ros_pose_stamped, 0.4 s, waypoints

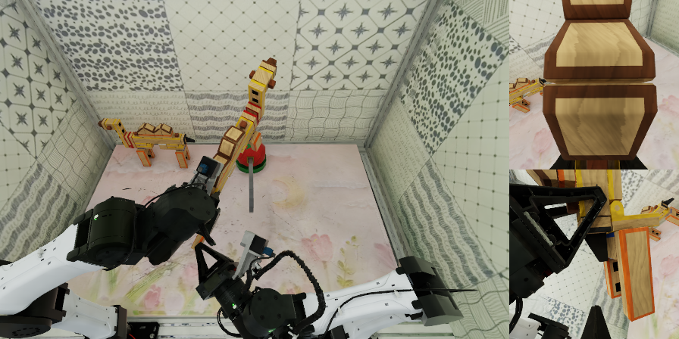R 106 41 354, 77 63 12, 35 -25 -91, 0. L 212 28 401, 83 -28 -48, -42 -88 -21, 31. Camera -107 -68 869, 63 0 -77, -1 -100 0
right_pose: {position: {x: 0.1062, y: 0.0414, z: 0.3535}, orientation: {x: -0.645, y: 0.152, z: -0.455, w: 0.594}}
right_gripper: {position: 0.0000}
left_pose: {position: {x: 0.2117, y: 0.0280, z: 0.4014}, orientation: {x: 0.826, y: -0.242, z: 0.509, w: 0.019}}
left_gripper: {position: 0.0312}

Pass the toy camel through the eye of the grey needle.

right_pose: {position: {x: 0.1169, y: 0.0578, z: 0.3456}, orientation: {x: -0.657, y: 0.144, z: -0.460, w: 0.580}}
left_pose: {position: {x: 0.2117, y: 0.0280, z: 0.4017}, orientation: {x: 0.826, y: -0.242, z: 0.510, w: 0.020}}
left_gripper: {position: 0.0000}
